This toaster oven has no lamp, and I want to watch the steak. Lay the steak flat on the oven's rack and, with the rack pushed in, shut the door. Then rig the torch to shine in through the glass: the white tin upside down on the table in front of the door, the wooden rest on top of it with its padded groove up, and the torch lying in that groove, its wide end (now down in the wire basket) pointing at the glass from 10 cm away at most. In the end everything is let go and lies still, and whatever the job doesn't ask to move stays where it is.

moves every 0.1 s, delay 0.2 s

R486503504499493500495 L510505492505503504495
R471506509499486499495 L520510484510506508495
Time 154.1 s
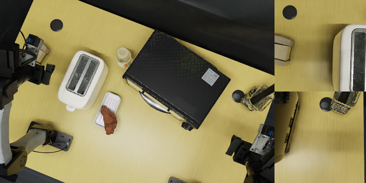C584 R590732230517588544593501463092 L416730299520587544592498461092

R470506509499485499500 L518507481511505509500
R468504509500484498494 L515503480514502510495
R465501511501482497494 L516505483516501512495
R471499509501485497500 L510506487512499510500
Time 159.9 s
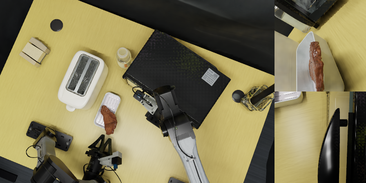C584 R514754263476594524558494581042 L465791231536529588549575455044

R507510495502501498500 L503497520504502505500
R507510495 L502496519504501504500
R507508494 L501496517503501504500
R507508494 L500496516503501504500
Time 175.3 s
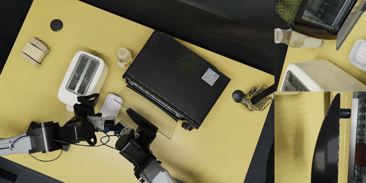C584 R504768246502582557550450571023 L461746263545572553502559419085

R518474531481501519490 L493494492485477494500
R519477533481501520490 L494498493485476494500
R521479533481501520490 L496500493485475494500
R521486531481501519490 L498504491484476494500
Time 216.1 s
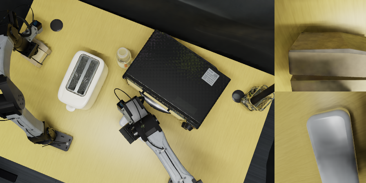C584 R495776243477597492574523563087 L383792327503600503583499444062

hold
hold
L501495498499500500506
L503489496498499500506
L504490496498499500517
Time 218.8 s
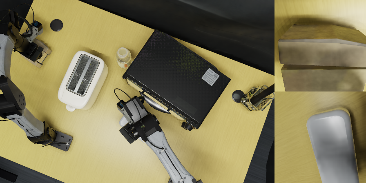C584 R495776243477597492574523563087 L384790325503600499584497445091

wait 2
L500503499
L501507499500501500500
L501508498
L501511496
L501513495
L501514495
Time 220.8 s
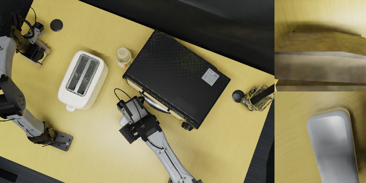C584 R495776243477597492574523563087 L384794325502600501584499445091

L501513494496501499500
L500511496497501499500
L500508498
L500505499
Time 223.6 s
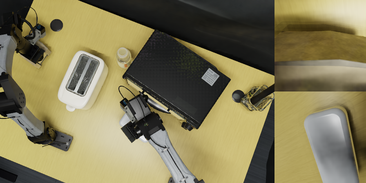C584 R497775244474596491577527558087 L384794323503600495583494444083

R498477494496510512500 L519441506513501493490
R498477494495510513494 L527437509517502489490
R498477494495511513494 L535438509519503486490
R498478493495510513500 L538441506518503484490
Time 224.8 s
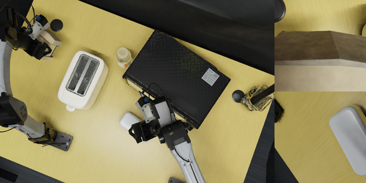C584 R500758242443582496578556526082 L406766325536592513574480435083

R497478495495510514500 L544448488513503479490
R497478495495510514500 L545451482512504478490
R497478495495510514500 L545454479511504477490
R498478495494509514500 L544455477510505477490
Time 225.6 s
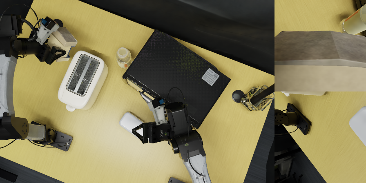C584 R501748241426567505567574504072 L426751318564574521560469426083

R498480495494509513500 L542461459507508477490
R499480495494509513500 L542463455506509477490
R498485495495506510500 L531467464504507481490
R499486495494506510500 L529469462503507481490
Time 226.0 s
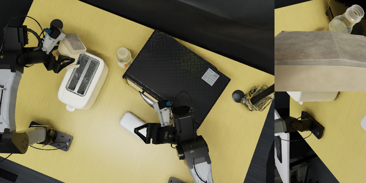C584 R502744240420559511559581494072 L437745309576562521550465421083

R499486496495507511500 L529471459504507481490
R500484496494509512500 L533472451503509479490
R499486495495506510500 L526472458502508482490
R499486495494506510494 L524474457501508483490
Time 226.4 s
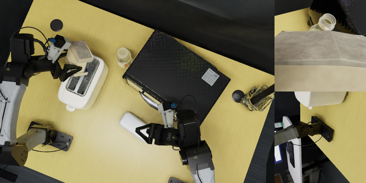C584 R502741240417553516552585488072 L443743302583553519543462418083

R499487496494507511494 L524478455501509483490
R500486496493508512500 L527479446500510482490
R499488495494505509500 L520479455499509485490
R499489495493506510500 L518480454498509485490
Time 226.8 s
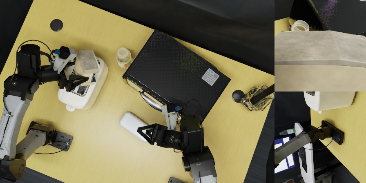C584 R502737240414545523541589480067 L452741292590541515532461414083

R500489496494507511500 L519484454499509485490
R501488495493508512500 L522486446498510485490
R502486495492509512495 L522485444496511485490
R502487497492509512495 L520486445496510485490
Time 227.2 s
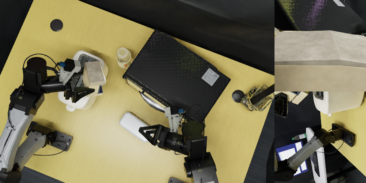C584 R503734239412538529531592475067 L458739281595531509522459411083

R502489498491510511500 L518490448495509486490
R501490498491510511500 L517492450494507487490
R501491498491510511500 L517493454494506488490
R500492498491509510500 L515493459495504489490
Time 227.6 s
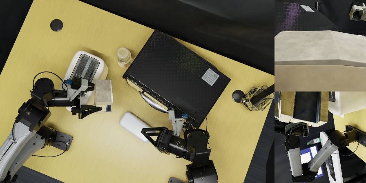C584 R503730239411529536517593469062 L467737265599516497504458409083

R499495499492507508500 L508493473495501492490
R500496500493506507495 L506494480496500493490
R500497499494506506495 L506494483498499493490
R499496499495505505500 L506494481499500493490
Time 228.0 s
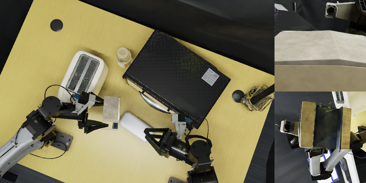C584 R504727238412523542507593463061 L472738254599509489494454411083

R499496499496504504500 L504494484499500494490
R498497499497503504500 L502492489500499494490
R497498499498502503500 L501491491500499494490
R497498499499502503500 L501492491500499494490
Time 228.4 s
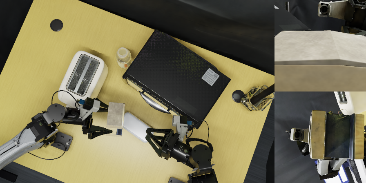C584 R505726238414521546499591458058 L475739248599506486491453412083

R497498499 L501493491500500494490
R497498498499501502500 L501493491500500494490
R496498498499501502500 L500493492500500495490
R496498498 L498492494501500495490
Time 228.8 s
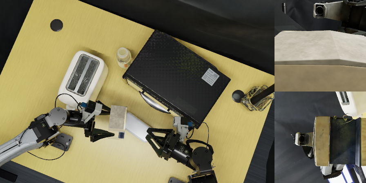C584 R505726238414519548496590456058 L477739246599504485489452413083

R496498498 L497491496501499495490
R496499499 L496490497501499495490
R497499499 L495490496501499495490
R498500499 L495490497501500495490
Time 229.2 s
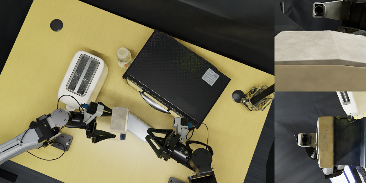C584 R505725238415519549494589455058 L478740245599504485489452413083

L495490496501500495490
L495490497501500496490
L496492497501500497490
L498495499
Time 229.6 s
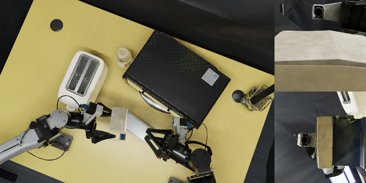C584 R504725238415519549494589456058 L478739245599501485488453413083

hold
hold
hold
R488503508
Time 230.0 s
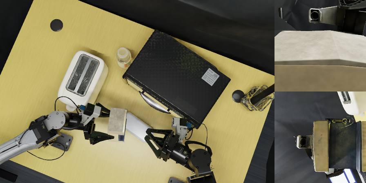C584 R504725238415518549494589456058 L477737244599500485487453413083

R476506517499500500500
R479510517496501499500
R480510521495503499500
R481499520499503500500
R483495517
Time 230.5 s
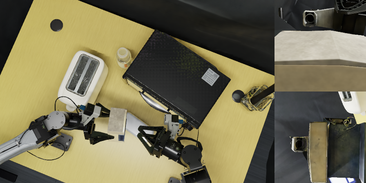C584 R497728241414519547495589455058 L477737244599500485487453413083

R485494517501503500500
R486490515502503501500
R486490515502502501500
R489492514
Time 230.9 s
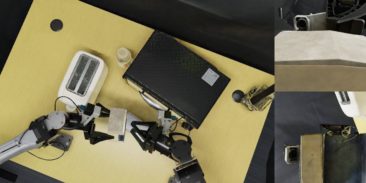C584 R492730244414520547496589454058 L477737244599500485487453413083

R491492512
R491492510
R491491509
R491492509
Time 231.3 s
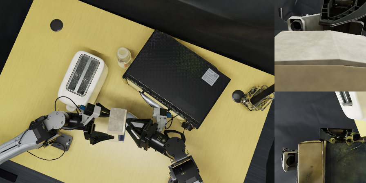C584 R488731246414520547496589454058 L477737244599500485487453413083

R491492510
R491492508
R492493506 L500501498
R493493504 L500501496
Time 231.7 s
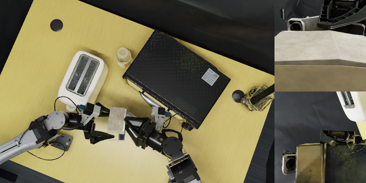C584 R487731248416520550494589455058 L477737246599500488489453412083

R493493504 L500501496
R493493504 L500501496
R493493504 L500501496
R493494503 L500502495
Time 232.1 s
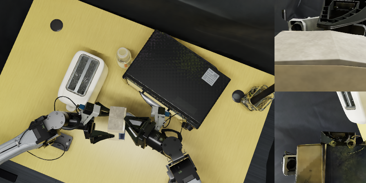C584 R487731248416520550494589455058 L477737246599499489490454412083

R494495502 L501502495500503501490
R494495502 L501502495500503501490
R494495501501499500460 L501502494500503501490
R494495501501499500460 L501502494500503501490
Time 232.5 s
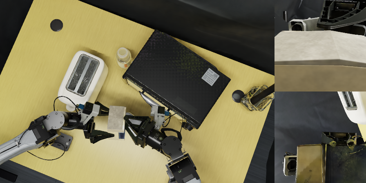C584 R486731249416520550494589455058 L477737246599499489490454412083

R494501499499498500463 L501500496
R493503498499497499471 L501499497
R493503498499497499471 L501500497
R493504498499497499471 L501500497
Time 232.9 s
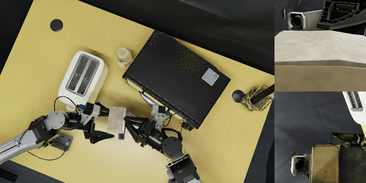C584 R487728250416518552492590457030 L477738246599500488489453412083

R493504498499497499490 L501500497
R493504498498497499490 L501499497
R493504498499497499490 L501500497
R493503498499497499490 L501499497
R493504498499497499490 L501500497
R493503498499497499490 L501499497
R493503498499497499490 L501499497
R493503498499497499490 L501500497
R495502499499497499515 L501499497
R497500501499498499515 L501500497
R497500500499498499513 L501500497
R499497501
R499495501 L500499502
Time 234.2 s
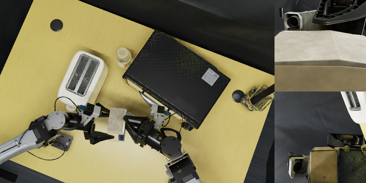C584 R486730249416519551493589455043 L477738244599500485487453413083

R499495501 L500498503
R499495501 L500498503
R499495501 L500498503
R499495501 L500498503
R500497501 L500498502
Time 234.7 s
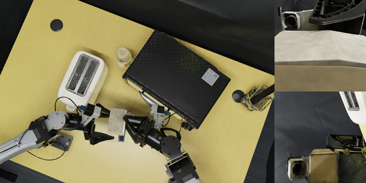C584 R486729249416519551493589455043 L477738244599500485487453413083

L500498502
L500497502
L500497501
L500498501
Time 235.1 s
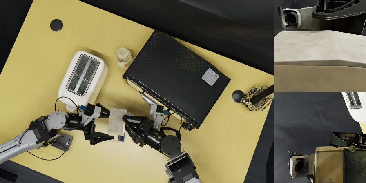C584 R485729249415519550494589456043 L477738244599500485487453413083

L500497501
L500497501
L500497501
L500497501
L500498501
L500498501
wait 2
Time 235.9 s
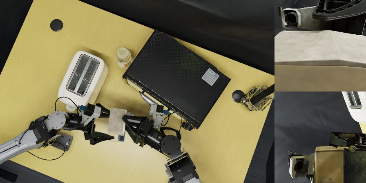C584 R485728249415519550494590456043 L477738244599500486487453413083

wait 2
R500501499
R499502499
R499502499500500500460
R499502499500500500460
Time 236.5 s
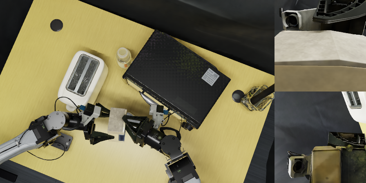C584 R485728249415519550494590456043 L477737245599500486488453412083

R500502500500500500470
R500502500500500500470
R500502500500500500470
R500502500
R500502500
R500502500
R500502500
R500502500
R500502500
R500502500
R500502500
R500502500
R500502500
R500502499
R500502499 L500501500500500500514
R500502500 L500500500500500500510
